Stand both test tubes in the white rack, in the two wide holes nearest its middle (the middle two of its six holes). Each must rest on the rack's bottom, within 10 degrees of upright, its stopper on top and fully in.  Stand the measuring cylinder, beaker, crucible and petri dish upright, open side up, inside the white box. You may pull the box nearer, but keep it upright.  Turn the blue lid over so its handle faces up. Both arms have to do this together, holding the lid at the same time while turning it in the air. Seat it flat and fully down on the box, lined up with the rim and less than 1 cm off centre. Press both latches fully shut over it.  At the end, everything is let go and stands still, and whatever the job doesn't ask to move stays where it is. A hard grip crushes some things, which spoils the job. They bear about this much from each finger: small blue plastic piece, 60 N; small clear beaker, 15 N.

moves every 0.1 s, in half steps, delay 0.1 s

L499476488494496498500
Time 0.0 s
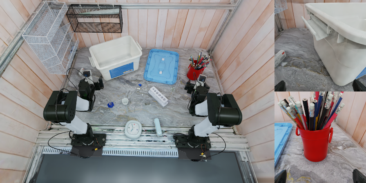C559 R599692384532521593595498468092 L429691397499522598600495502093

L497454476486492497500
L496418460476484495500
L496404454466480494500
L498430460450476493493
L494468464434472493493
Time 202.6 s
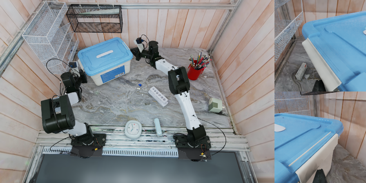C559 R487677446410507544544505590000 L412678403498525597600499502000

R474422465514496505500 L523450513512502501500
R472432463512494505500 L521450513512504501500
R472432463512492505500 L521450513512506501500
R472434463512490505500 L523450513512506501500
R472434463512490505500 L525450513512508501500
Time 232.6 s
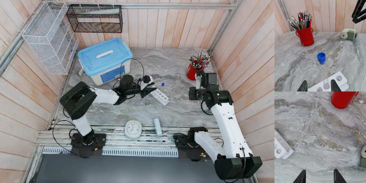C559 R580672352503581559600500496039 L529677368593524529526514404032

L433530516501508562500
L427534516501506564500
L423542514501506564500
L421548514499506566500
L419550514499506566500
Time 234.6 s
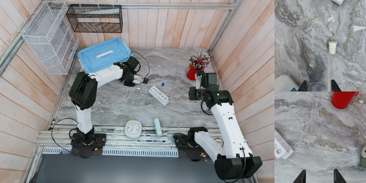C559 R580672352503581559600500496039 L496702391522592533479537410032

L492516494
L487518487494498502500
L483522483490498505500
L481524481490498507500
L481524479488498507500
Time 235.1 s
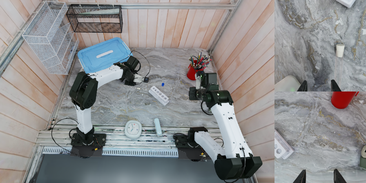C559 R580672352503581559600500496039 L498701393525590536480541411032

L481524479488498507500
L481524479488498507500
L481524479488498507500
L481524479488498507500
L481522479488498507500
L483520481490498505500
L489512487492498502500
L493506490
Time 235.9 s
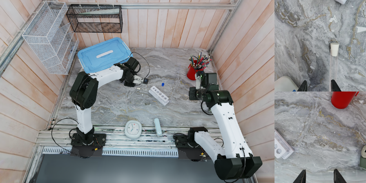C559 R580672352503581559600500496039 L496703391523592533479538410032

L496504492
L496504492
L496504492
L496504492
L496504492
L496504492
L496502492
L496502494
hold
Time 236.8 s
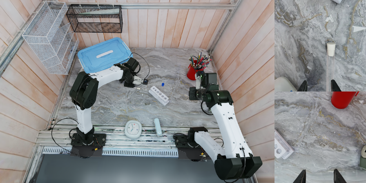C559 R580672352503581559600500496039 L496704390522592532479536409032

hold
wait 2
L500498502494500504500
L502500504488500509500
L502510504479500517500
L500518502471500524500
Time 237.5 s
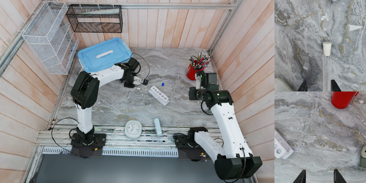C559 R580672352503581559600500496039 L496705390520594527478531408032

L494526492465500528500
L485532483460500530500
L481532479467500526500
L481528477475500519500
L483516479483500513500
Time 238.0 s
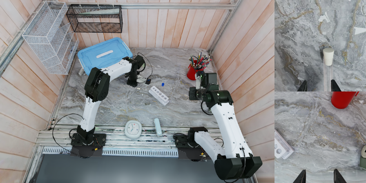C559 R580672352503581559600500496039 L497712391506599510475511404032

L489510489488500509500
L496508498492500506500
L498508498492500506500
L498508498494500506500
L498506498494502504500
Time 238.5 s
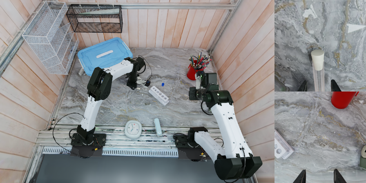C559 R580672352503581559600500496039 L495715389501600503475503403032

L498506500498502502500
L500508504
L502508504
L502506504
L500506502
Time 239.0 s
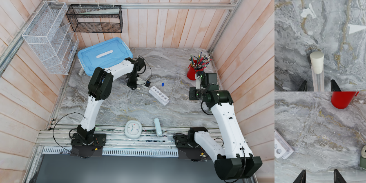C559 R580672352503581559600500496039 L495716389501600502475502403032

L500504504
L500504504
L500502502
L500504502
L500504502
L500504502
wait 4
L500496504
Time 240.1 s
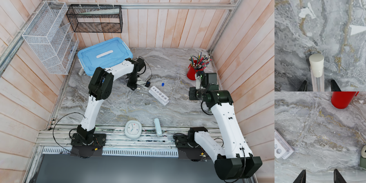C559 R580672352503581559600500496039 L495717389500600502475502403032

L500496504
L500496502
hold
hold
L498496500500500500494
L498498500500500500494
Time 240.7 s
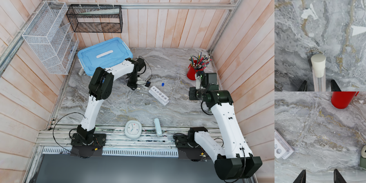C559 R580672352503581559600500496039 L496717389501600502475502403030

L498498500500500500488
L498498500500500500488
L498498500500500500488
L498498500500500500490
L498498500500500500492
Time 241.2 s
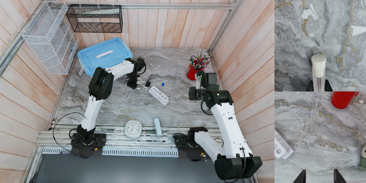C559 R580672352503581559600500496039 L496717389501600502475502403014

L498498500500500500492
L498498500500500500495
L498498500500500500504
L498490500506500496500
L498482502514500491500
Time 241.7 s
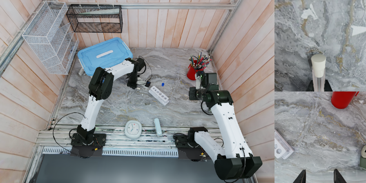C559 R580672352503581559600500496039 L496717389501600502474502403014

L498482502514498491500
L500482502510498493500
L507482510510498493500
L507482510508498494500
L504482508508498494500
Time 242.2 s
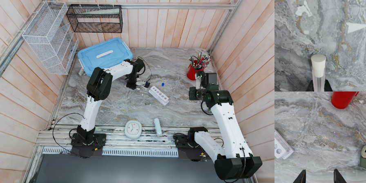C559 R580672352503581559600500496039 L495717388502600504474505404014

L504482508508498494500
L504482508508498494500
L504482508508498494500
L504482506508498494500
L504482506508498496500
L504484506506498496500
L504484506506498496500
L504484506506498496500
L504484504506498496500
L504484504504498496500
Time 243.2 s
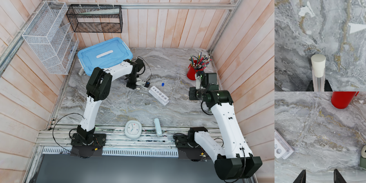C559 R580672352503581559600500496039 L495717389503600506474506404014

L502484504
L502484504
L502484504
L504484502
L504484502
L504484502
L500460496498500496500
L495438490494502496500
L501412490493504480500
L510394491494504464500
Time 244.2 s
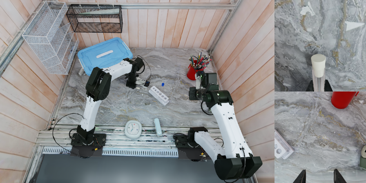C559 R580672352503581559600500496039 L495713388504600504475505403014

L518392491493506452500
L528398491493508446500
L539412488493510442500
L547418483491512440500
L553420483491514440500
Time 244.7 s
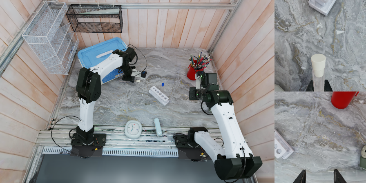C559 R580672352503581559600500496039 L497693389535594501477510403014

L555422481491514438500
L557422483493514436500
L559418483495512436500
L561414481495512434500
L561412481493512434500
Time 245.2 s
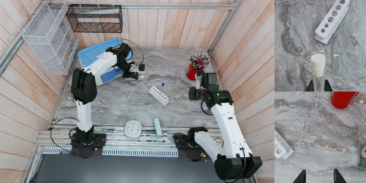C559 R580672352503581559600500496039 L505681386564577495476513404014

L561414479491512434500
L561418479491512434500
L563420473491512434500
L565418471491514434500
L566416468493516434500
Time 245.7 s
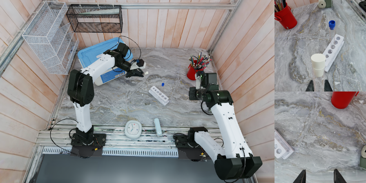C559 R580672352503581559600500496039 L514671383585551488478515404014

L566416468495516434500
L570420460497518434500
L570420458499518434500
L574436464499512436500
L575450470499506440500
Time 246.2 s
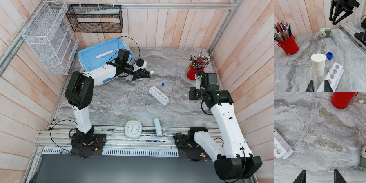C559 R580672352503581559600500496039 L523666378596523483479513403014

L561462477499504450500
L557484473498504456500
L549502471494504466500
L539498474497500472500
L527494485501498480500
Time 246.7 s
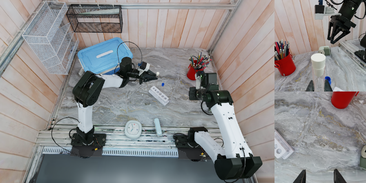C559 R580672352503581559600500496039 L533664373598500479479513403014

L518500493501496486500
L516514501500496492500
L514524501
L514528501496496498500
L514526499
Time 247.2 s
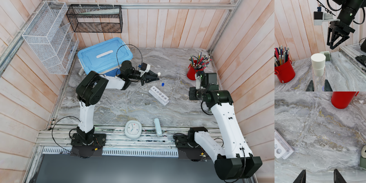C559 R580672352503581559600500496039 L534663371598494479480515403014

L512528499494498502500
L510532499494500504500
L510532499494500504500
L510530499494500504500
L510528497
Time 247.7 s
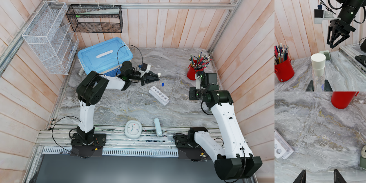C559 R580672352503581559600500496039 L535664371598495479480513403014

L510526497
L510524497
L510524497
L510524497
L510522497
L510522497
L510522497
L510522497
L510522497
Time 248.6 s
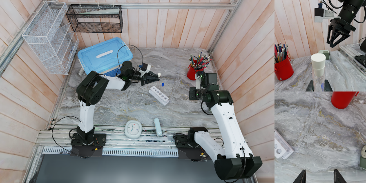C559 R580672352503581559600500496039 L535665371598495479480511403014

L508518498
L506510498
hold
hold
hold
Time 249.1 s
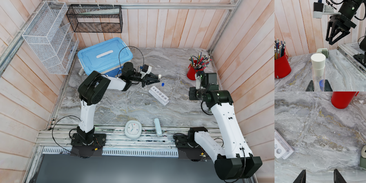C559 R580672352503581559600500496039 L536668371598496478479509403014

hold
hold
hold
hold
hold
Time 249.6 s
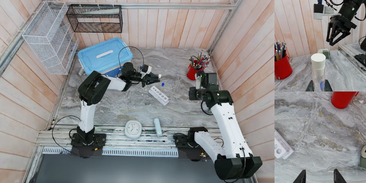C559 R580672352503581559600500496039 L536667371598495479480511403014

hold
L502510500
L504516500496502502500
L506526500494502504500
L508530498494502504500
L506530498494502504500
L506530498494502504500
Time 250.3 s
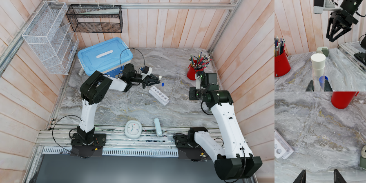C559 R580672352503581559600500496039 L537672371598497479479508403014

L504528500494502504500
L502526500494502504500
L502524500494500504500
L502520500494500504500
L502516500
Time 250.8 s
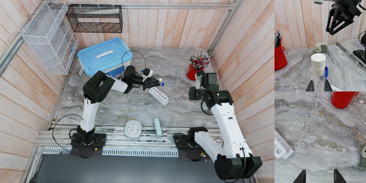C559 R580672352503581559600500496039 L537678371598499478479503402014

L502516502
L500516502496502502500
L500512502
L500506500
L500502500500502500500
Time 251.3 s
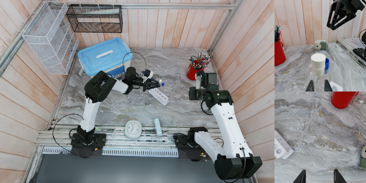C559 R580672352503581559600500496039 L538682371598500479479501402014

L498498502
L498498504
L498498504
L498498504
L498496504
L498494504
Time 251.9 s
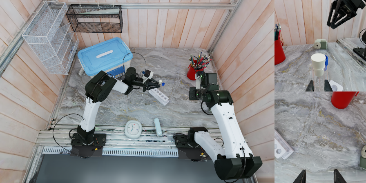C559 R580672352503581559600500496039 L538683371598501479479500402014

L498492504
L498494504
L498492504
L498494504
L498494504
L498494504
L498492504
L498494504
L500494502
L500500502498500500500
L500506502
L500516504496500502500
L500522504494500504500
L498518504494502504500
L498512502
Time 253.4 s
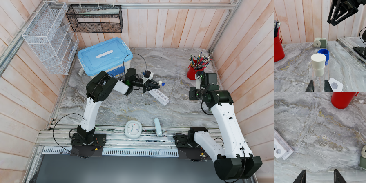C559 R580672352503581559600500496039 L538685371598502479479498402014

L500506502
hold
L500500502498500502519
L498498504498500500519
L498498504498500500513
